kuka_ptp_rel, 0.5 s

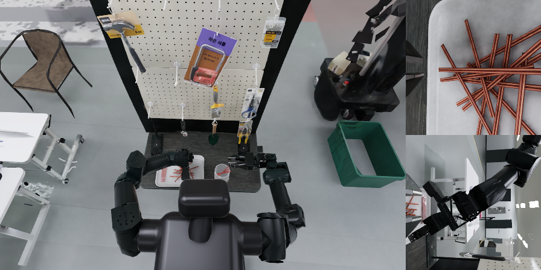R joints -16 -28 17 -70 -27 -8 83, 455 -142 235, 3 100 -9, 100 -3 0, 25. L joints -65 22 -107 -64 -59 -10 -41, 572 115 67, 54 1 -84, -3 100 -1, 15. Camera -160 -28 1394, 56 3 -83, 3 -100 -2

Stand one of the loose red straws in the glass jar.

R: GRIP(23.6)
L: PTP_REL {A1 2.42, A2 -1.49, A3 -0.48, A4 2.78, A5 -1.01, A6 1.51, A7 1.40}
L: GRIP(0.0)
